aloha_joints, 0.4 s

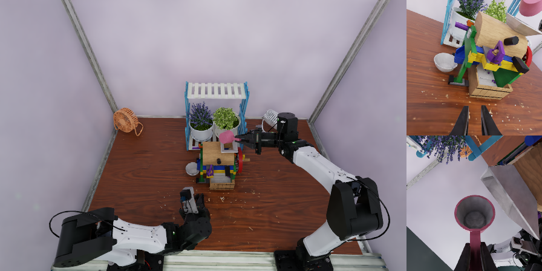R joints 10 93 67 0 -65 101, 376 -77 263, 20 96 -19, -60 -3 -80, 12. L joints -77 75 19 24 -61 -52, 202 72 119, 94 -22 -27, -10 -92 37, 16. Camera -115 58 882, 64 0 -77, 0 -100 0
[-1.338, 1.317, 0.332, 0.424, -1.057, -0.901, 0.17, 0.179, 1.628, 1.170, 0.001, -1.133, 1.766, 0.13]

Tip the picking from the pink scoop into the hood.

[-1.338, 1.317, 0.332, 0.424, -1.057, -0.901, 0.16, 0.174, 1.655, 1.162, 0.037, -1.187, 1.803, 0.00]
